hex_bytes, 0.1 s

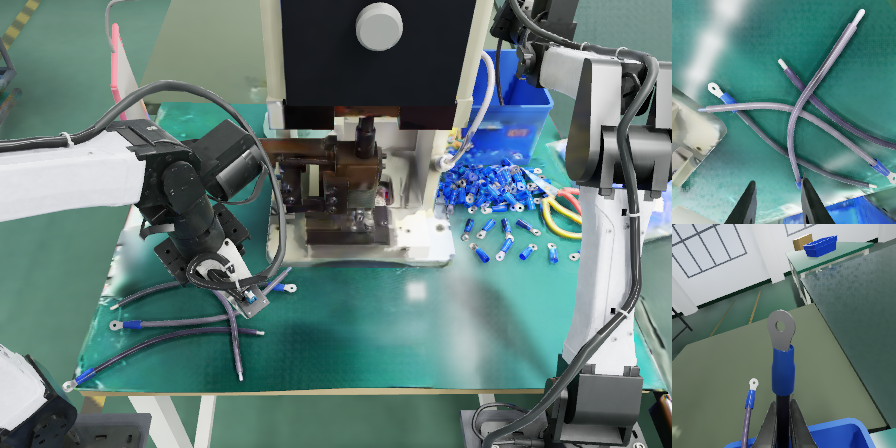R 313 478 936, -3 17 98, 95 32 -3, 7. L -146 608 459, 7 98 21, -75 19 -64, 29. Camera 708, 1 74 67, 100 -2 0

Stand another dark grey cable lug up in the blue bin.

7D48118057FF801808FFF7EC7FC8328038017EAB16
